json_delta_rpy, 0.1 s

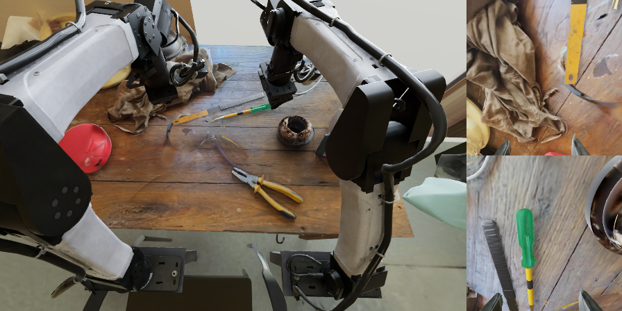R 452 -89 103, 10 4 -99, -95 -31 -11, 58. L 427 196 144, 30 14 -94, -87 -35 -33, 45. Camera 65 7 580, 39 1 -92, 2 -100 0

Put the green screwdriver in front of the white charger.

{"right": {"rotation": {"roll": -0.3, "pitch": 0.0, "yaw": 0.0}, "grip": 0.64}, "left": {"grip": 0.51}}
